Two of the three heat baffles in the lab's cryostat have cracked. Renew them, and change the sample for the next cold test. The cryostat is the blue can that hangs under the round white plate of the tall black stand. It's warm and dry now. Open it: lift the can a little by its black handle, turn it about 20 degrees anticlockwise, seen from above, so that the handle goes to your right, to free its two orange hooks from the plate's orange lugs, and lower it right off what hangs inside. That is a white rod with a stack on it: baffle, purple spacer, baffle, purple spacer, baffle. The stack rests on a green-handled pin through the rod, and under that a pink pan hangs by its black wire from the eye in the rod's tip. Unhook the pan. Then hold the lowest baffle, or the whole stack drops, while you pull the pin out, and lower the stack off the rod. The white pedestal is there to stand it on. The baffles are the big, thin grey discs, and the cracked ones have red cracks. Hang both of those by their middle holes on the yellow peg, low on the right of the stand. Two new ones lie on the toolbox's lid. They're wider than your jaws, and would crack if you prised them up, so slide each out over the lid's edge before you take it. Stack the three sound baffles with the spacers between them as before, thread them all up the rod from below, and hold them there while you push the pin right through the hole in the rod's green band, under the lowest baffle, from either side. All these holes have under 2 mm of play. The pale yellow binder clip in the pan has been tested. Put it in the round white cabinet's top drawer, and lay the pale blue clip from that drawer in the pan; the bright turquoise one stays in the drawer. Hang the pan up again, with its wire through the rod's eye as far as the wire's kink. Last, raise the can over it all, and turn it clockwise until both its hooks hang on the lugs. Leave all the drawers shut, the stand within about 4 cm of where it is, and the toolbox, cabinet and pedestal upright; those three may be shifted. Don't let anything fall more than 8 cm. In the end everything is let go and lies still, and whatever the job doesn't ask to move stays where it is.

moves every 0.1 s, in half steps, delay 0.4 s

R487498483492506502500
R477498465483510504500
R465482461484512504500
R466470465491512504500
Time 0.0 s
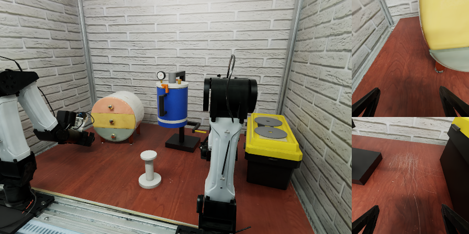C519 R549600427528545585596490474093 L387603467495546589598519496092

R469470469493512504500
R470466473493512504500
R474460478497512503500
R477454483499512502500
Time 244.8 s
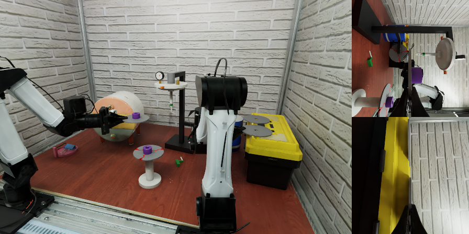C519 R569570417595499530499400498004 L452564432598502520501400502004

R500490500496500501497
R500480498492500500497
R494470493494494501497
R488460486498490500497
R478458477502484501497
R470468471502480501497
R462478473498478500497
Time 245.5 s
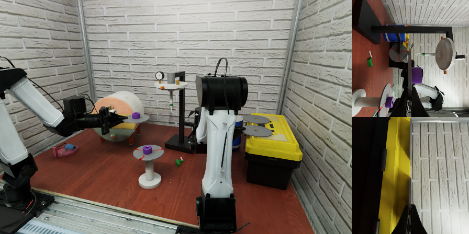C519 R569569416595500530499400501004 L452564432598502520501400502004

R461482477498478500497
R456484480498478500497
R452484481498476500497
R446484483498476500497
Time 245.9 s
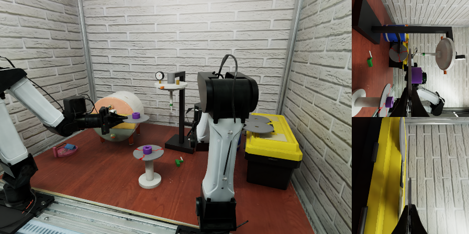C519 R566564412593499535499400500004 L452564432598502520501400502004

R444484483498476500497
R445486487498476499497
R449488488498480499497
R454490489496480499497
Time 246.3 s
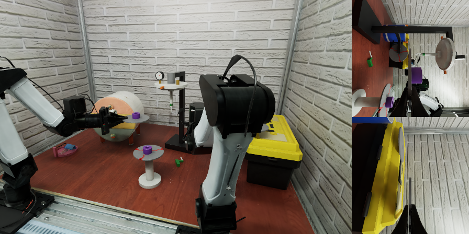C519 R559562408589500546500400500004 L452564432598502520501400502004

R452490492496480499497
R448488491498478499497
R442490490498476499497
R444492492498478499497
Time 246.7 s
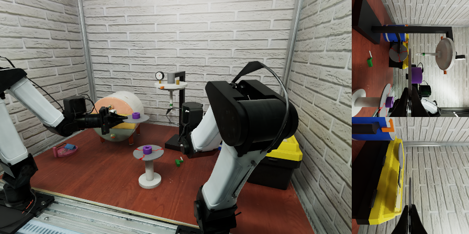C519 R550560406582499557500400499004 L452564432598502520501400502004

R450490492498480500497
R455490493498480500497
R455490493498480500497
R447488495500478500497
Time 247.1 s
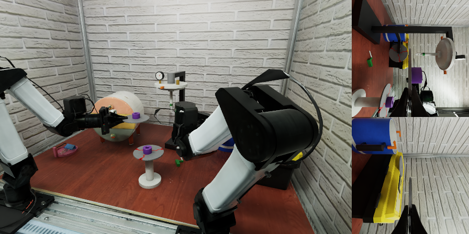C519 R541558406573499569500400499004 L452564432598502520501400502004

R442488498500474502497
R442486498502474501497
R446484499502476501497
R449482501503478503497
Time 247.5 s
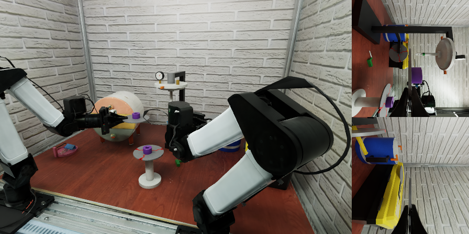C519 R534557406565500576500400500004 L452564432598502520501400502004

R449482503503478503497
R441478505503474503497
R434476507503470503497
R430472510505470505497
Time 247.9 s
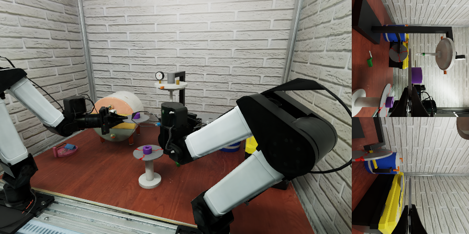C519 R523556406553500585499400500004 L452564432598502520501400502004

R433470511505472505497
R435470512506474507497
R438466510506476509497
R435464511506474509497
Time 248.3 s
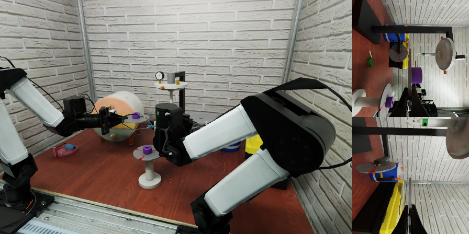C519 R515557406543500590498400501004 L452564432598502520501400502004

R429464512507472511497
R427466513506472509497
R427468513507474511497
R433466511507476511497
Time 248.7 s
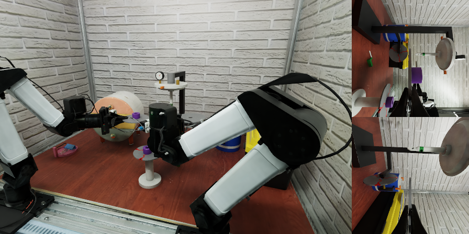C519 R506556407531501595497400502004 L452564432598502520501400502004

R437464512507478513497
R434462515508476515497
R428462516508476515497
R426462517508474515497
